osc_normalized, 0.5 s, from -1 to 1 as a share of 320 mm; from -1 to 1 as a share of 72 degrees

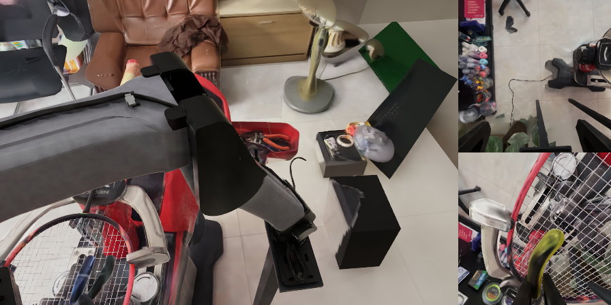R 404 -71 1120, 14 7 -99, -88 -46 -16, 13. L 272 270 1240, 44 -2 -90, -3 -100 1, 92. Camera 148 -2 1508, -8 -62 -78, -99 12 0

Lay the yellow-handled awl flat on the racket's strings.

[0.000, 0.000, -0.003, -0.002, 0.002, 0.000, 1.00, 0.000, 0.000, 0.000, 0.000, 0.000, 0.000, -1.00]
